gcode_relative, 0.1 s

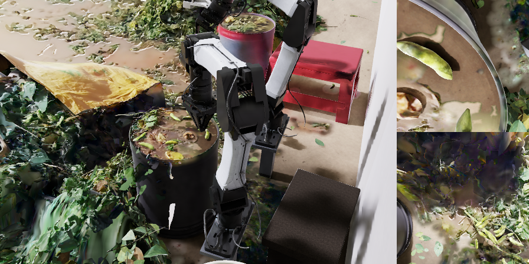R 273 -274 504, 47 0 -88, 0 -100 0, 95. L 145 70 381, -1 2 -100, -84 55 2, 8. Camera -196 923 1048, 30 -74 -60, -93 -38 0

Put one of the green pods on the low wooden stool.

T2 G91 G1 X-0.3 Y0.0 Z-0.5 A0.0 B0.0 C0.0 S6.8
